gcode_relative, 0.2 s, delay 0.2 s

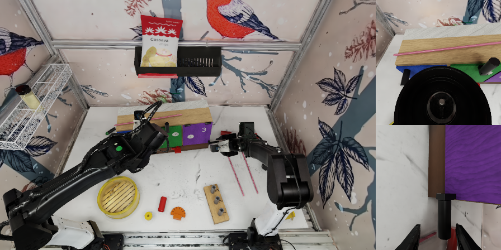R 414 -204 84, 49 54 -68, 77 10 63, 43. L 307 124 291, 80 16 -58, 14 -99 -9, 52. Camera -116 -31 883, 63 -2 -77, -1 -100 2

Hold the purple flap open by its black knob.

T1 G91 G1 X0.2 Y0.1 Z0.4 A0.0 B0.0 C0.0 S43.9
T2 G91 G1 X-0.6 Y22.9 Z9.8 A-0.5 B0.9 C1.9 S11.5
